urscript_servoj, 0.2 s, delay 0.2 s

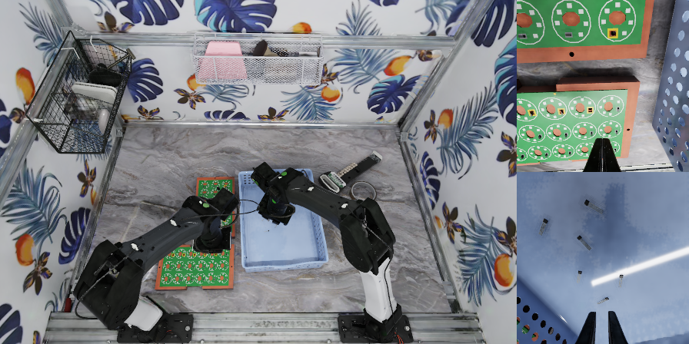R joints 41 120 95 -59 -2 68, 315 -21 58, 3 9 -100, -45 -89 -10, 12. L joints -36 87 58 -58 4 -36, 207 144 79, -1 -8 -100, 1 -100 8, 2. Camera -110 43 981, 55 -2 -84, 0 -100 2
servoj([0.7164, 2.0958, 1.6520, -1.0310, -0.0381, 1.1851]) # right
rq_move(222) # right
servoj([-0.6212, 1.5188, 1.0142, -1.0125, 0.0675, -0.6313]) # left
rq_move(250) # left

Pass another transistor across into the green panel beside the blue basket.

servoj([0.7168, 2.1327, 1.6111, -1.0240, -0.0015, 1.2009]) # right
rq_move(224) # right
servoj([-0.6212, 1.5323, 0.9703, -0.9655, 0.0161, -0.6456]) # left
rq_move(255) # left
